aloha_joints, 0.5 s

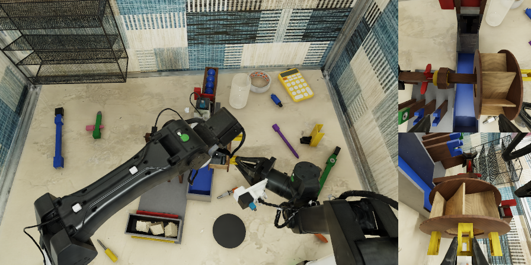R joints 1 93 14 67 -51 -87, 316 -169 114, 60 78 -14, 26 -3 96, 17. L joints -56 121 123 -69 -23 -43, 333 -61 195, 51 -7 -86, -15 -99 -1, 80. Camera 19 -46 827, 49 -2 -87, -5 -100 -1
[-0.977, 2.120, 2.142, -1.202, -0.407, -0.746, 0.85, 0.019, 1.620, 0.252, 1.165, -0.890, -1.513, 0.18]

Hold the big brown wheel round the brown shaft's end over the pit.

[-0.979, 2.112, 2.138, -1.193, -0.394, -0.727, 0.85, 0.171, 1.665, 0.289, 1.242, -0.699, -1.463, 0.00]
